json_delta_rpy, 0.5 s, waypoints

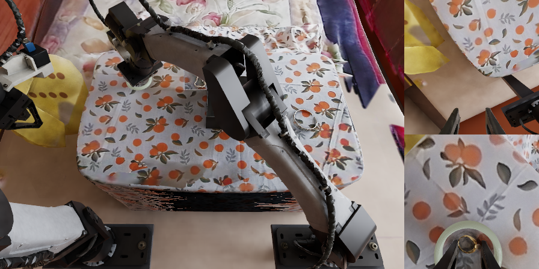R 443 208 14, 34 33 -88, 70 -71 0, 27. L 210 351 163, 13 -9 -99, -50 -86 1, 32. Camera -34 23 565, 47 0 -88, 0 -100 0

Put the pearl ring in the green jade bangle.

{"right": {"position": {"x": -2.6, "y": -3.6, "z": 75.6}, "rotation": {"roll": 3.9, "pitch": -4.2, "yaw": -0.8}, "grip": 0.33}, "left": {"position": {"x": 0.1, "y": 0.0, "z": -0.3}, "grip": 0.33}}
